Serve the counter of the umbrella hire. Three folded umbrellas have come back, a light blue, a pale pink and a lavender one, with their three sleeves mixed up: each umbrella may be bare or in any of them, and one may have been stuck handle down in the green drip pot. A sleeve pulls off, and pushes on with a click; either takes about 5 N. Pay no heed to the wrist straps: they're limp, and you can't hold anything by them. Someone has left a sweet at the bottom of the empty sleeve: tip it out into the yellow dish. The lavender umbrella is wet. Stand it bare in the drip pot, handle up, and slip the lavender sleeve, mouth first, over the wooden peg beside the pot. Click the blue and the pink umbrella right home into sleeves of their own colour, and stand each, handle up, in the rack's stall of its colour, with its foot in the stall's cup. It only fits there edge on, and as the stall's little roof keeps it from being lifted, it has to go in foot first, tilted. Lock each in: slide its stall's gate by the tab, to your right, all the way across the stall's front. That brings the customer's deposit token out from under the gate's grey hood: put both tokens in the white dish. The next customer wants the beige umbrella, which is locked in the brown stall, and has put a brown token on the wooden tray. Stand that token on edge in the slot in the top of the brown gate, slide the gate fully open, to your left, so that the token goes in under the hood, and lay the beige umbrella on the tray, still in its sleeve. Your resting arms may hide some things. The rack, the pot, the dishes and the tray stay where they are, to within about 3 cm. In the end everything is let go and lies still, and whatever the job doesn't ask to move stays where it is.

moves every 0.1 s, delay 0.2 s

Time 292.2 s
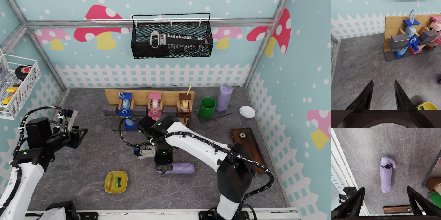C552 R499690331499600500498500600091 L413670360530557577594495468043

R501496500 L501493498508508500500
R500496500 L500493498508508500500
R500496500 L498492498508507500500
R500496500 L500492500508507501500
R500497500 L503493501506506501500
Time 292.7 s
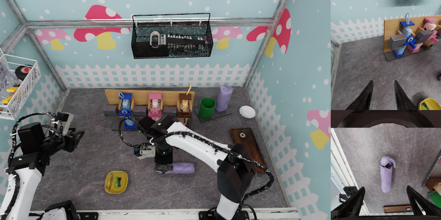C552 R499690331499600500498500600091 L411669358533552579593497464043

R500497500 L504494503505506501500
R500497500 L504494504505505500500
R500497500 L503495504504505500500
R500497500 L503495504504504500500
R500497500 L502495504504504500500
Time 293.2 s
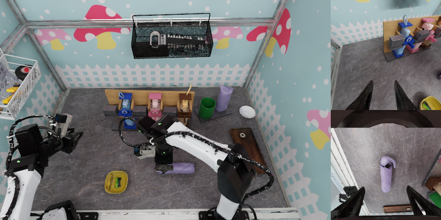C552 R499690331499600500498500600091 L410669357534551579592498462043

L502495504504504500500
L502495504504504500500
L502495504504504500500
L502495504504504500500
L502495504504504500500
L501496504503503500500
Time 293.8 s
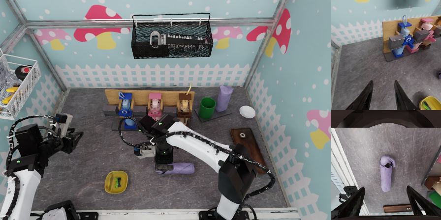C552 R499689331498600500498500600091 L411669357535550579592498461043

L501498503
L501499502
hold
hold
hold
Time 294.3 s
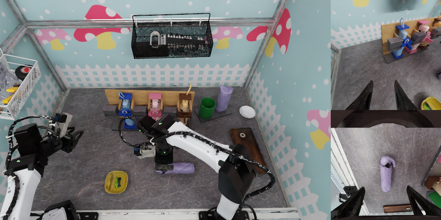C552 R499689331498600500498500600091 L411668357537548580591499458043

R502516500
R504531501500501500500
R506540501499502499500
R504544503
R500541507501502502500
R499540507501502502500
R499532507
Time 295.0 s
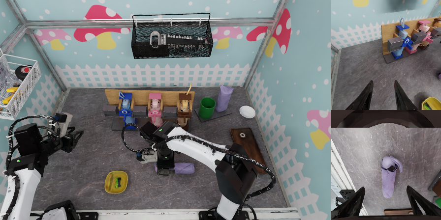C552 R501699329500600499498501600091 L411668358537548580591499458043

R498529506
R499528505
R501528503
R502527502
R503524502
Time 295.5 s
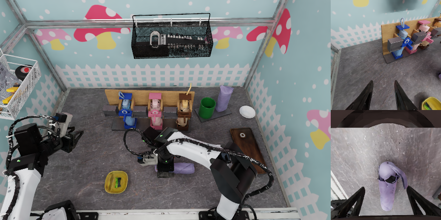C552 R500707331497600501498499600091 L411668358537548580591499458043

R503523501
R504522501
R504523500498502498500
R505521500498502498500
R505518500498502498500
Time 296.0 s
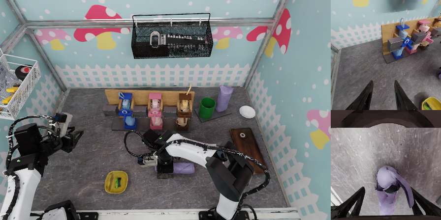C552 R500711331497600502498498600091 L411668358537548580591499458043

R505516500498502498500
R505514499498502498500
R506514499498502497500
R507514498497502497500
R507514498497502497500
